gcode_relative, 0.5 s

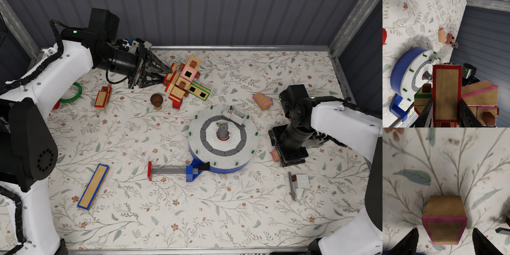R 297 -276 19, 1 0 -100, -98 -20 -1, 67. L 452 56 194, 4 -90 -44, 21 -42 88, 31. Camera 3 4 709, 49 -2 -87, -1 -100 2

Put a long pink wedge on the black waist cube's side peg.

T1 G91 G1 X-0.7 Y-0.1 Z-2.3 A0.0 B0.3 C0.0 S0.0
T2 G91 G1 X0.4 Y0.1 Z0.0 A0.0 B-0.1 C0.0 S0.0
